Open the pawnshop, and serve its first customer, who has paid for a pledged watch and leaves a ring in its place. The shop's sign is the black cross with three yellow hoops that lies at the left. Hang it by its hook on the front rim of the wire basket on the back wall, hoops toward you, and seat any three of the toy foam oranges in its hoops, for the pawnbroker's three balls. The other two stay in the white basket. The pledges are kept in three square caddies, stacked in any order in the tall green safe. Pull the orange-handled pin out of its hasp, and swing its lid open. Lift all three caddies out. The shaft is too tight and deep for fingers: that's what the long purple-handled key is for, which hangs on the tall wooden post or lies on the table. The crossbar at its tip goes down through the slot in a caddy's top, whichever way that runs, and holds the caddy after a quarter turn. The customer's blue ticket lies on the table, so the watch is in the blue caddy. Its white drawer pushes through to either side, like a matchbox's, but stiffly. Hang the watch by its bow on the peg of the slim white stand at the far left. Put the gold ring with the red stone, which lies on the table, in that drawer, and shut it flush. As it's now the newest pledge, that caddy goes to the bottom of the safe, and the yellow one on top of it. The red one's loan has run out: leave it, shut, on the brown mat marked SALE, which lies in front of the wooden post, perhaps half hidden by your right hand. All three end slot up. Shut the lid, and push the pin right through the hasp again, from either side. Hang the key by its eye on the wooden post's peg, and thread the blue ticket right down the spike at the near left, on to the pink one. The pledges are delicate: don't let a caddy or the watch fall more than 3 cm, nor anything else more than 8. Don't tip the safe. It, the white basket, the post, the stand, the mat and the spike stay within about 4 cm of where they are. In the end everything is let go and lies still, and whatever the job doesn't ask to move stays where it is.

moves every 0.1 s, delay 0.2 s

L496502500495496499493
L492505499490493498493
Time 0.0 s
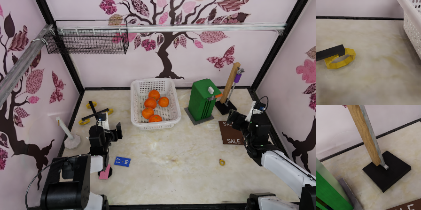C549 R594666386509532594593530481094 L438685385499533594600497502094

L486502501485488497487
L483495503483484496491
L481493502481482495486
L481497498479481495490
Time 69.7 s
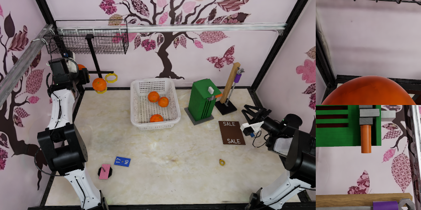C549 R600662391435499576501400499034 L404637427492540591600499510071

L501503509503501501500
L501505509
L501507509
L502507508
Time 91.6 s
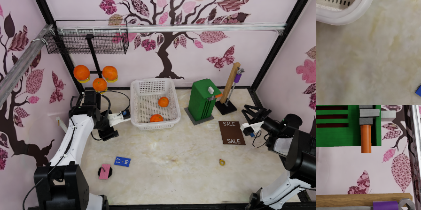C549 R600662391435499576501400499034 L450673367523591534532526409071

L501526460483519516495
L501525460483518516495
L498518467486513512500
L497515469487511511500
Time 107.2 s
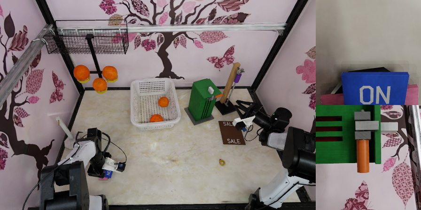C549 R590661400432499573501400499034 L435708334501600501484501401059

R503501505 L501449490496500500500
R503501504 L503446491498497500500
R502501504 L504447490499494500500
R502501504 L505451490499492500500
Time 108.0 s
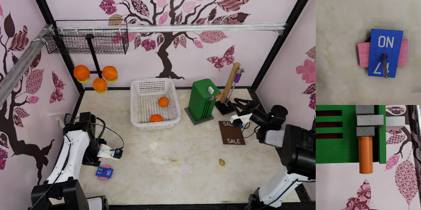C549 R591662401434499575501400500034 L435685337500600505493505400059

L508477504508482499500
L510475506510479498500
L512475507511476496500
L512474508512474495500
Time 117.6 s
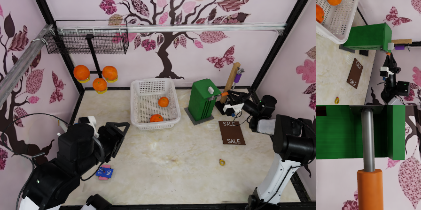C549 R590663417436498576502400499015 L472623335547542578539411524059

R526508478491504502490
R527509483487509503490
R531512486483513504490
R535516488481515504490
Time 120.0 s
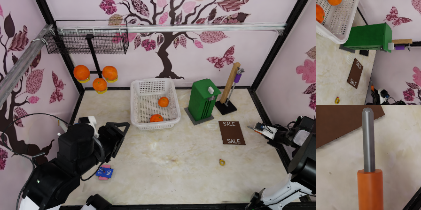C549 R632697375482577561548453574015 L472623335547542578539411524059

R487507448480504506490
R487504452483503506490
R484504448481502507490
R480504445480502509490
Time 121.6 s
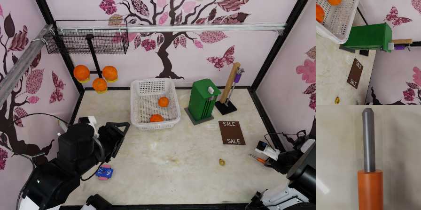C549 R626708342477594523561495579015 L472623335547542578539411524059

R490511490498498504490
R490511490498498504490
R490508490498498504490
R490506489498499504490
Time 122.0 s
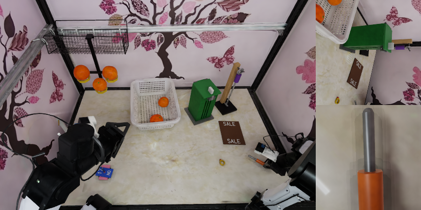C549 R627711342477594523561495579015 L472623335547542578539411524059

R490503490498499504490
R489502489497499504490
R489502489497499505490
R489502489497499505490
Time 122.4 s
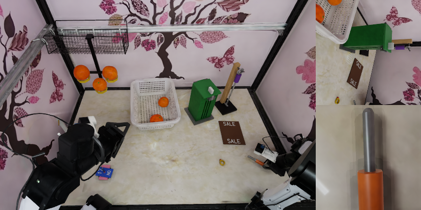C549 R627712342477594524561495579015 L472623335547542578539411524059

R489501490497499505490
R491501492498499504490
R493500495499499503490
R496499498
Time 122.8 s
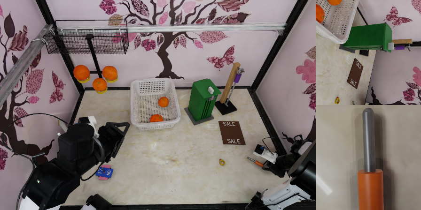C549 R625712340475594521560498580015 L472623335547542578539411524059

R498498500
R499498501
R500498502
R501499502
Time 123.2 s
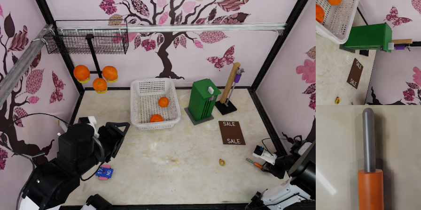C549 R624713339473594520560500580015 L472623335547542578539411524059

R501499502
R501499501
R501499501
R501499501
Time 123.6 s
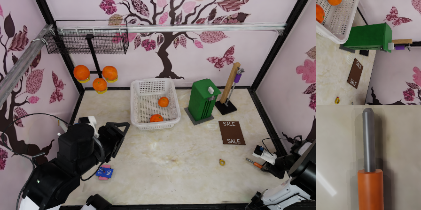C549 R624712339472594520560500580015 L472623335547542578539411524059

R501499501
R501499501
R501499501500500499521
R501499501500500499521
R501499501500500499518
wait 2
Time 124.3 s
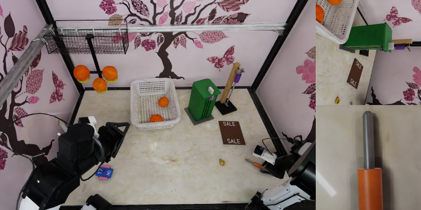C549 R624712339473594521560500580035 L472623335547542578539411524059

hold
R500487498499500501500
R500473495
R495455501501502504500
R490443506504504506500
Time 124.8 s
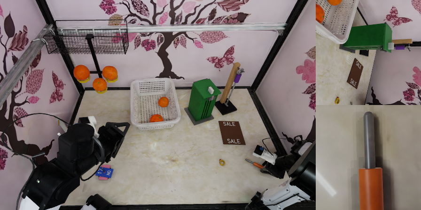C549 R624710339472594521560500580035 L472623335547542578539411524059

R480451516508507510505
R471463522511509513505
R471478522510509513500
R470483527511510514500
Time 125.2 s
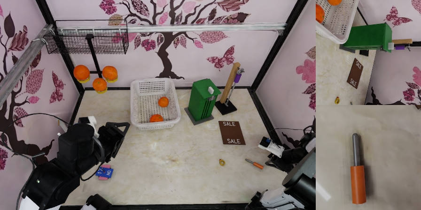C549 R622694343472591531563493577040 L472623335547542578539411524059

R468485530512511514500
R472489528511510512500
R473486531513511512507
R474485534515512512507
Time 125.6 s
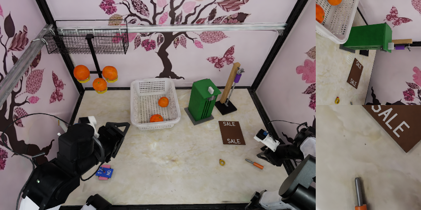C549 R612689350465584542569493572040 L472623335547542578539411524059

R477486532514511511500
R476484535515511512500
R476482538516512512500
R479483535515511511500
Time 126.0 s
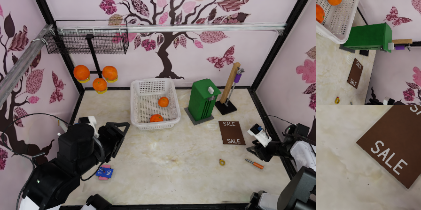C549 R604686357461575554576493564046 L472623335547542578539411524059

R479480537516512511507
R479477540518513512507
R480479537517511510500
R482476538518513510500
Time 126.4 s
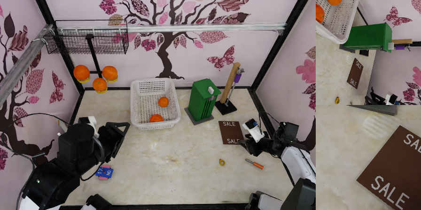C549 R594684364459563565582495557053 L472623335547542578539411524059

R483472542520515510500
R485473538519514508500
R486471538519514509507
R490470537519515508507
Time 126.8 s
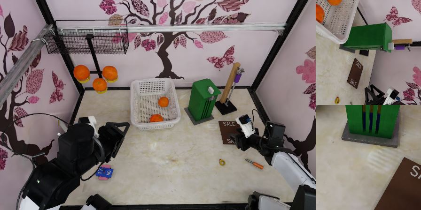C549 R585681371458551575586497551053 L472623335547542578539411524059

R489474534518513508500
R493477529516512507500
R495479525514511506500
R496481521513509505500
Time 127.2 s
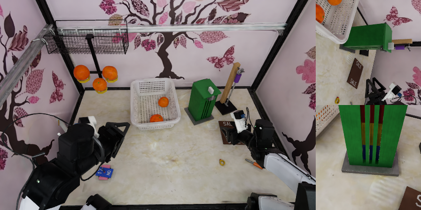C549 R579677379461540583590499543059 L472623335547542578539411524059

R495484517511507504500
R496487514509506504500
R496488513509506503500
R496489512508505503500
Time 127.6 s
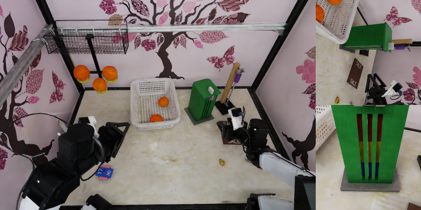C549 R576676382463534586592500539059 L472623335547542578539411524059

R496490512508505503500
R497490511508505503500
R499490509507504502500
R501490507507504501500
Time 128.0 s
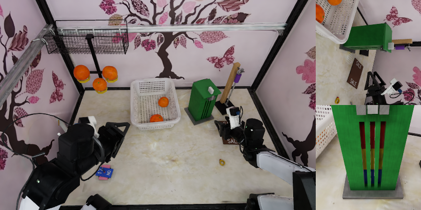C549 R573675384464531588593501538059 L472623335547542578539411524059

R502490506506503501500
R502490506506503501500
R502491506506503501500
R502491506506503501500
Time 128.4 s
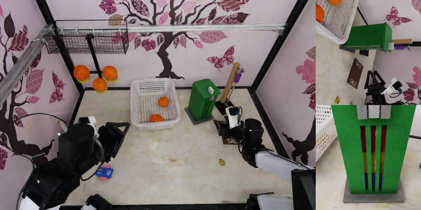C549 R573675384464530588593501537059 L472623335547542578539411524059

R501492505505502501500
R501494503504501501500
R500495502503501500500
R500497501
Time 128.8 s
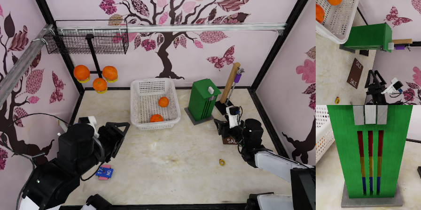C549 R573673385466527590593501536059 L472623335547542578539411524059

hold
hold
hold
hold
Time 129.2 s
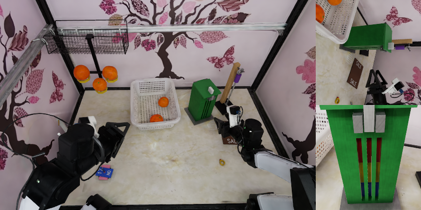C549 R573673386466525591594500535059 L472623335547542578539411524059

R497492510506500502500
R494482519512500504500
R489473532518500507500
R486460540524500509500
R486456542523500508500
R489459537520501506500
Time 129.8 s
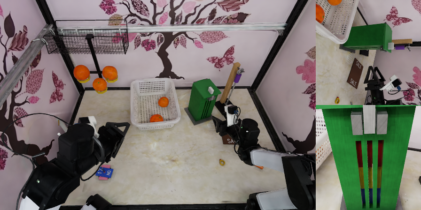C549 R571674392465518592593501536059 L472623335547542578539411524059

R492466528515501504500
R495476518510501503500
R496484515506500502500
R496487514504500501500
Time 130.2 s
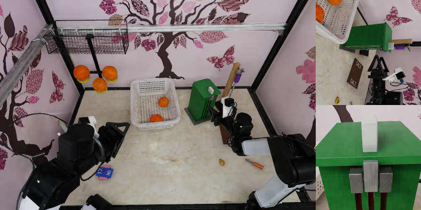C549 R567667402465504593594501535059 L472623335547542578539411524059

R495489515504500501500
R495491514503500501500
R495493513
R496492513
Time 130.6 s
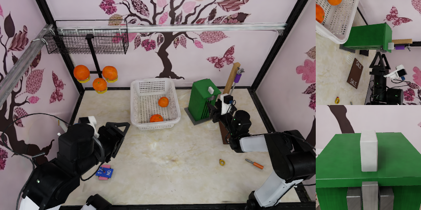C549 R566666405464502593593500536059 L472623335547542578539411524059

R496492513
R496493511
R497494508
R498494506
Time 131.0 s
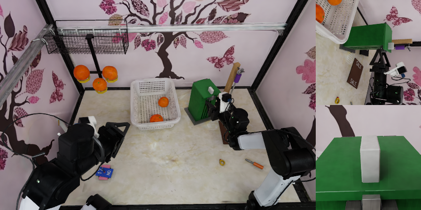C549 R565666408464501593593500536059 L472623335547542578539411524059

R499493505
R499493505
R499494505
R499496504
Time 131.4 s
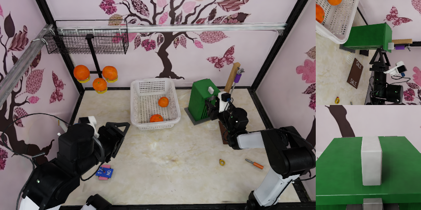C549 R565666408464501593593500536059 L472623335547542578539411524059

R500499502
hold
hold
hold
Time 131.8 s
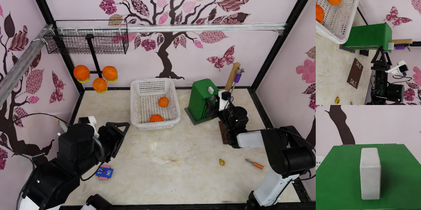C549 R565664409465499594594500535059 L472623335547542578539411524059

R500498500
R500494500498500500500
R500487500
R500480499
R501471498
R501466497503500500500
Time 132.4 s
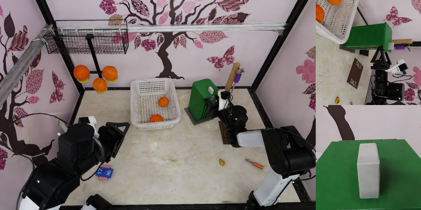C549 R565664410465503593594501535059 L472623335547542578539411524059

R501474497503500500500
R501479497504500500500
R501482497504500500500
R501483497504500500500
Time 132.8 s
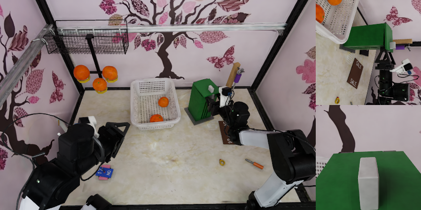C549 R565660410465504593594502535059 L472623335547542578539411524059

R501482497505500500500
R501480497506500501500
R501481498506500501500
R500485498505500500500
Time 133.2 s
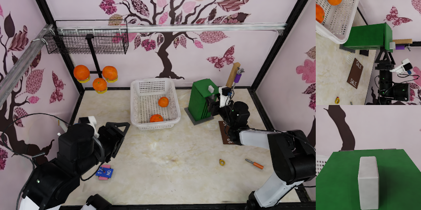C549 R565660409465504593594502535059 L472623335547542578539411524059

R500490499503500500500
R500494500
R500496501
R500497501
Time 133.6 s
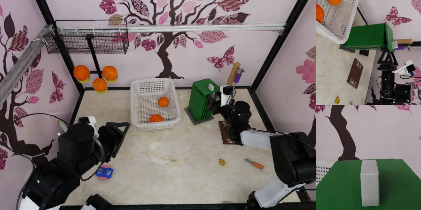C549 R565657409465501594594501535059 L472623335547542578539411524059

hold
hold
hold
hold
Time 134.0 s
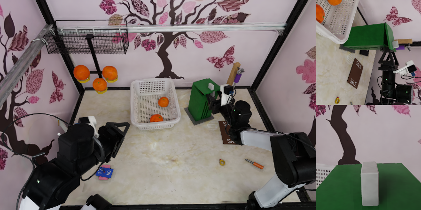C549 R565656409465500594594501535059 L472623335547542578539411524059

hold
R499499504
R497497507
R496495511
R495498513
R494503515495500499500
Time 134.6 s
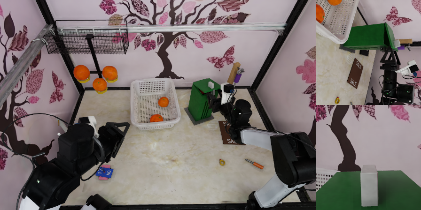C549 R564651411465496593593500535059 L472623335547542578539411524059

R493507517494500499500
R492510519493500499500
R492513520493500499500
R491514522494500499500
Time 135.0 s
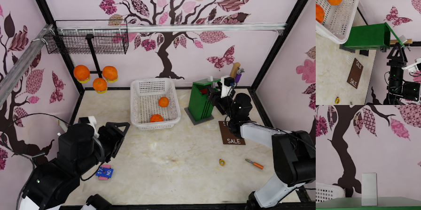C549 R563644415465492593593500536059 L472623335547542578539411524059

R491514523495500500500
R490515524496500500500
R490515524497500501500
R490514525497500501500
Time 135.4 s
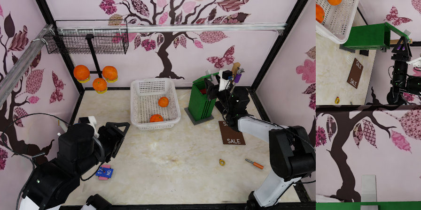C549 R561639421465489593593499535059 L472623335547542578539411524059

R490513525498500501500
R492515518497500501500
R492517516497500501500
R493518516497500501500
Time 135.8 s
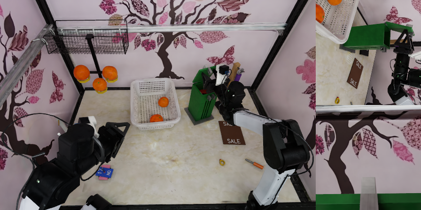C549 R558637428465485592594499535059 L472623335547542578539411524059

R492517517498500501500
R494520514496500501500
R494522512496500501500
R495522512496500501500
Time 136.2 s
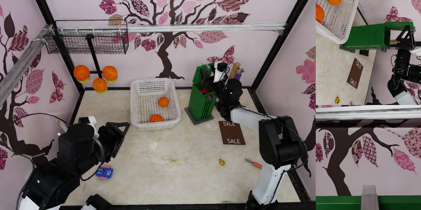C549 R557635431465481592594498535059 L472623335547542578539411524059

R494523514495500501500
R494525515495500501500
R494525515495500501500
R495526512494500501500
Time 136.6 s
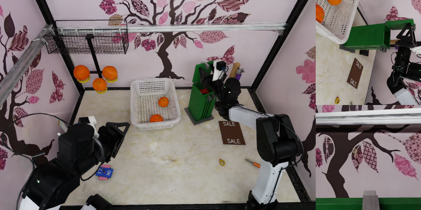C549 R556634433465479591594498535059 L472623335547542578539411524059

R496527509493500501500
R497527507493499501500
R497527507493499501500
R497527507493499500500
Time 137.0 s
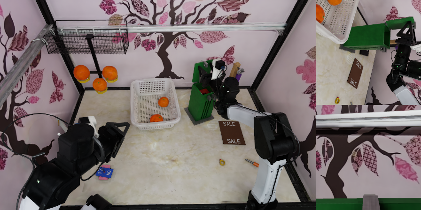C549 R555634434466477591594498535059 L472623335547542578539411524059

R497528507492499500500
R497526506493499500500
R498519504494500500500
R498512502496500500500
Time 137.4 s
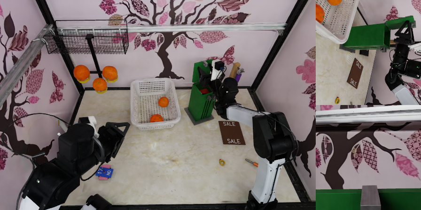C549 R555637436465479592594500535059 L472623335547542578539411524059

R499506500
R500504500
R501503500
R501502500
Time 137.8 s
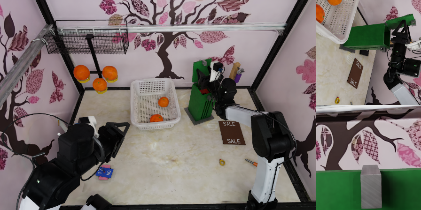C549 R554640436465482592593501536059 L472623335547542578539411524059

hold
hold
hold
hold
hold
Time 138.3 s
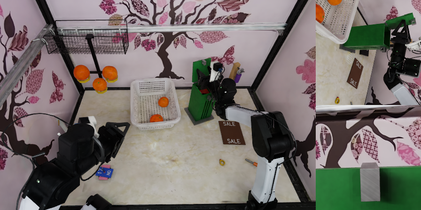C549 R554640436465482592594501535059 L472623335547542578539411524059

hold
R505502488
R510504477
R516501465502500500500
R520481457507501501500
R520474458508501502500
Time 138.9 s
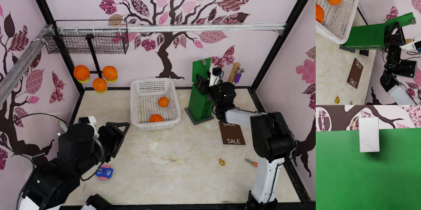C549 R555649432465489593594501535059 L472623335547542578539411524059

R527472463508505501494
R533470465508509501494
R534470468508511501500
R540468472508516501493
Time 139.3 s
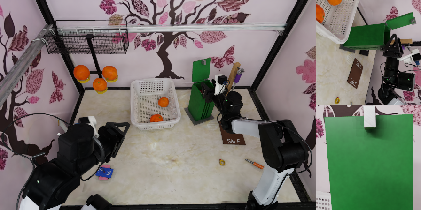C549 R561649419468489594594502533054 L472623335547542578539411524059

R544468476508520500493
R537473483507518500500
R539478487506520499500
R541485489505522499500
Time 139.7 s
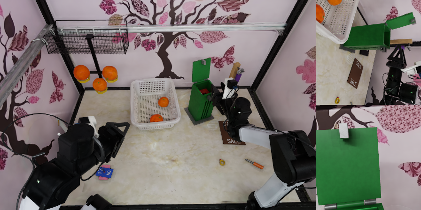C549 R571644412482486597598502519048 L472623335547542578539411524059

R546495493505525499500
R549498496506526499500
R547503503507525499500
R542512507506523499500
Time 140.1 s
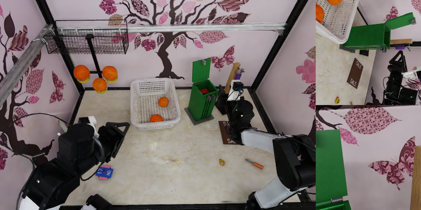C549 R580645410502485599600501499048 L472623335547542578539411524059

R535515508504520499500
R527504504505515499500
R522495503506511499500
R519491503507509499500
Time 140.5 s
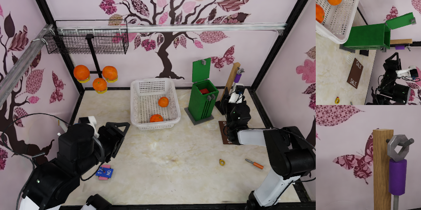C549 R589654413520487597598500480048 L472623335547542578539411524059

R516493505506507499500
R514493506505506499500
R512490506505505499500
R512488505506505499500
